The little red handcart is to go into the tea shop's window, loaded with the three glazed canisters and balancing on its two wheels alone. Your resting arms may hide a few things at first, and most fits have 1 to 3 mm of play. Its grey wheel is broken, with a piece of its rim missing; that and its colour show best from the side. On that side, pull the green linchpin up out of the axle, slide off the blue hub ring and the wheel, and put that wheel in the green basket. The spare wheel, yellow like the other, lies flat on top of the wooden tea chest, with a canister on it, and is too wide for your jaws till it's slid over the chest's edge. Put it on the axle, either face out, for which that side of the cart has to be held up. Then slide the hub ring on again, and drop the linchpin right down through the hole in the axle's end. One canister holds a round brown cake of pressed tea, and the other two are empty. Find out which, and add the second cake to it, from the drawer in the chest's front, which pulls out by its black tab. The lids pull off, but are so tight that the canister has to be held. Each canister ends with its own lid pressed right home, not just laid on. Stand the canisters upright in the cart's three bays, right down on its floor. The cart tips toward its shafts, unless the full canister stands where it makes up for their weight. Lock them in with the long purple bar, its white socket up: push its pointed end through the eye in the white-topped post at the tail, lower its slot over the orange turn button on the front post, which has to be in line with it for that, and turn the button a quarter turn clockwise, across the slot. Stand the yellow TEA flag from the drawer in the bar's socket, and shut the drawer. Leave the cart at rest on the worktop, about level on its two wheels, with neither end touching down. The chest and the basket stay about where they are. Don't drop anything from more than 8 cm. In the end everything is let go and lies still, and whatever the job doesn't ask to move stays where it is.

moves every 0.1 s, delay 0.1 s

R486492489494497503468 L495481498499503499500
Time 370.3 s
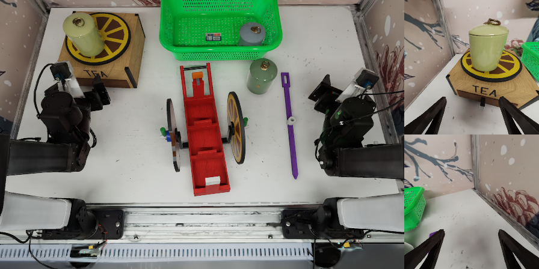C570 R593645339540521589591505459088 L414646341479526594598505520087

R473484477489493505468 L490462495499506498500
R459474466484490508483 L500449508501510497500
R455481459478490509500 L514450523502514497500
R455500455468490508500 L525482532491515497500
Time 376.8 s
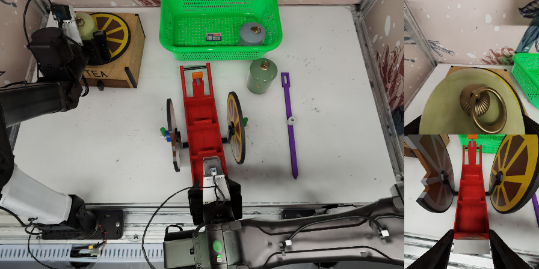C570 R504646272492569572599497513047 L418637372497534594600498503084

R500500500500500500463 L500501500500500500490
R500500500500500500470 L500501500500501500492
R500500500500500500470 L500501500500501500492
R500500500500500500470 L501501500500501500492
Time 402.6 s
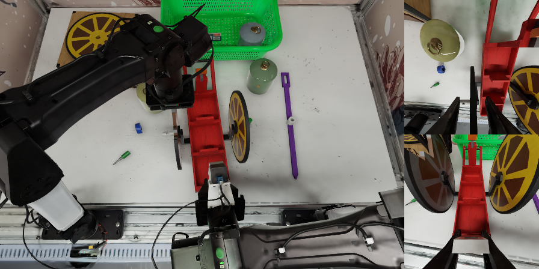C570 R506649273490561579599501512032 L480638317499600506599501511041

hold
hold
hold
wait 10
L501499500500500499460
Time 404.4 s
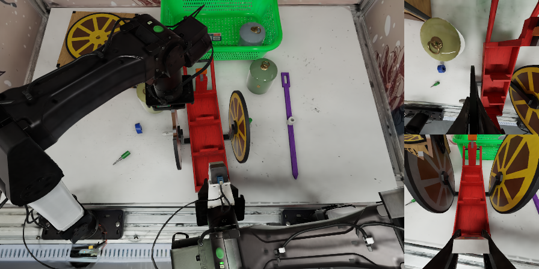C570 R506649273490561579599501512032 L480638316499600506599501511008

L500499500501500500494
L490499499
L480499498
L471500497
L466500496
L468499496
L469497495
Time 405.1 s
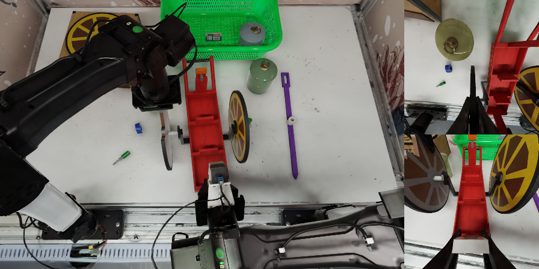C570 R506649273490560579599501512032 L473637316499600506599500513008

L477483491500501500494
L483471487
L484454484504496497494
L482441485508491494494
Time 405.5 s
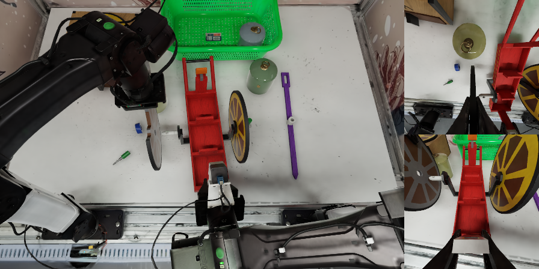C570 R506649273490560579599502512032 L466631314501600509599498513008

L477432484512485491494
L473429485513481489494
L475433492514476487494
L478437500515472485494
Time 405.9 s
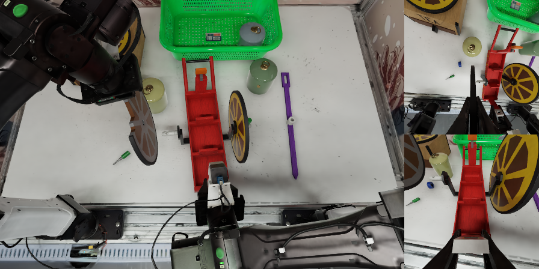C570 R506649273490560579599501512032 L460608310511596525596483523008

L491454521514467482494
L501469539514463479494
L514492559512461477494
L524504574512460475494
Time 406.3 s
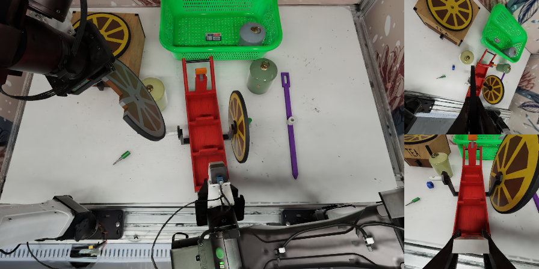C570 R506649273490560579599501512032 L457593313518588544581461545008

L530515584512461474494
L532521588511462474494
L532520588512465475494
L531517587513467476494
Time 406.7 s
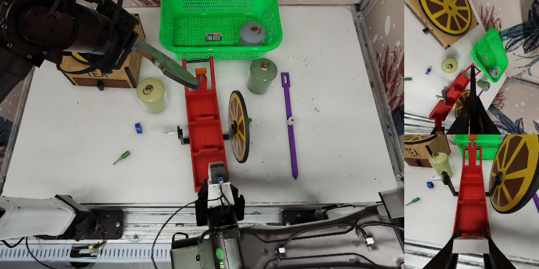C570 R506649273490560579599501512032 L466599333518581556551443564008

L529519585513471479494
L527523583511475482494
L526524582510481486494
L525522581509485489494
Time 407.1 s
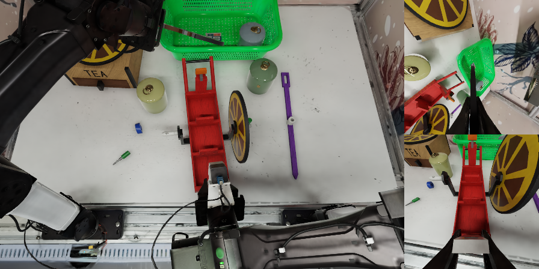C570 R506649273490560579599501512032 L476609355515575565525434571008

L522522580509489492494
L520526577507492495494
L519531573505495497494
L519535570503496498494
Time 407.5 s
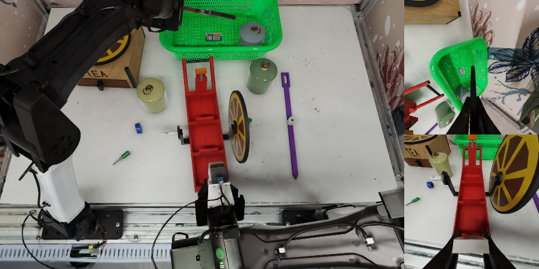C570 R506649273490560579599501512032 L483617374514571569515430570008

L515538558502497499494
L512542545
L505547527
L503548518
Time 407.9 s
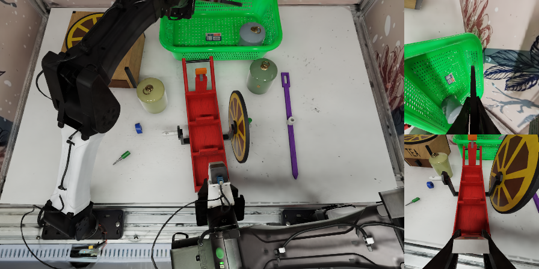C570 R506649273490560579599501512032 L490628395514569571512427568008

L501549511
L501550511
L501548510
L502537511504499498494
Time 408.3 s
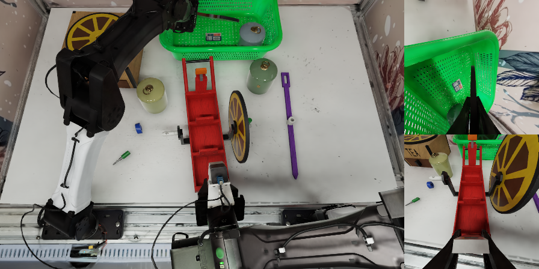C570 R506649273490560579599501512032 L490643395512573567514432572008

L502520513506499497494
L501512511505499498494
L499510507
L498509506
